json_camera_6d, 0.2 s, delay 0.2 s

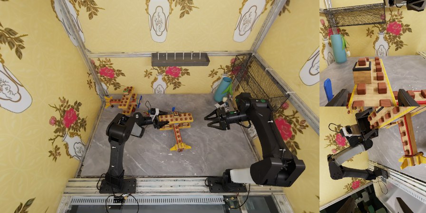R 249 77 674, -84 24 48, 49 69 52, 47. L 44 74 865, 99 -16 -4, 11 81 -57, 62. Camera 882, -2 -65 -76
{"right": {"position": [0.249, 0.077, 0.674], "rotation": [0.212, -0.679, 0.702, 0.493, 0.695, 0.523], "gripper": 0.047}, "left": {"position": [0.044, 0.074, 0.865], "rotation": [-0.118, -0.560, -0.820, 0.107, 0.814, -0.571], "gripper": 0.062}}

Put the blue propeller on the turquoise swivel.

{"right": {"position": [0.249, 0.077, 0.674], "rotation": [0.212, -0.678, 0.704, 0.492, 0.696, 0.523], "gripper": 0.047}, "left": {"position": [0.054, 0.078, 0.856], "rotation": [-0.101, -0.549, -0.829, 0.090, 0.825, -0.558], "gripper": 0.021}}
